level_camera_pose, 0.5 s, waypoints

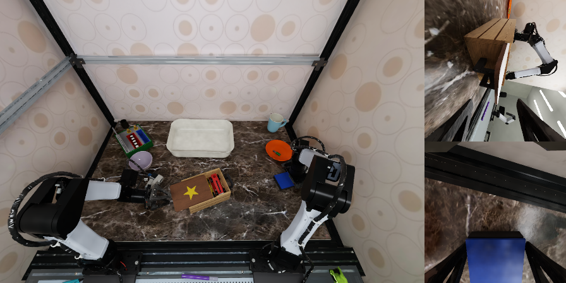R 418 779 404, 25 97 7, 28 -1 -96, 91. L -184 722 274, 97 25 0, 24 -97 8, 68. Camera 795, 1 77 64, 100 -1 0
R605695351525597507528499404091 L454680319597525500524403508068

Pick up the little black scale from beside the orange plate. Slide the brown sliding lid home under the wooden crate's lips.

R604695351525597507528500404092 L457678318581557487558422523076
